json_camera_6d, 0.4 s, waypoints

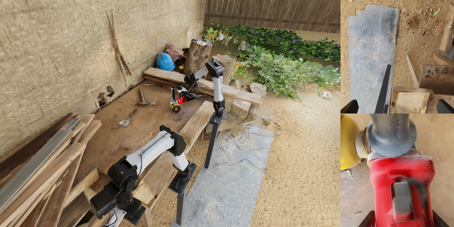R 106 -128 1540, -57 78 25, -42 -54 73, 62. L -168 396 656, -6 84 54, -90 -27 33, 91. Camera 929, 0 -77 -63
{"right": {"position": [0.106, -0.128, 1.540], "rotation": [-0.705, -0.317, -0.635, -0.417, -0.538, 0.732], "gripper": 0.062}, "left": {"position": [-0.168, 0.396, 0.656], "rotation": [-0.426, 0.467, -0.775, -0.903, -0.273, 0.331], "gripper": 0.091}}

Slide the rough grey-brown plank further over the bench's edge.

{"right": {"position": [0.126, -0.105, 1.548], "rotation": [-0.764, -0.261, -0.590, -0.424, -0.487, 0.764], "gripper": 0.029}, "left": {"position": [-0.168, 0.396, 0.656], "rotation": [-0.426, 0.466, -0.776, -0.903, -0.273, 0.332], "gripper": 0.093}}
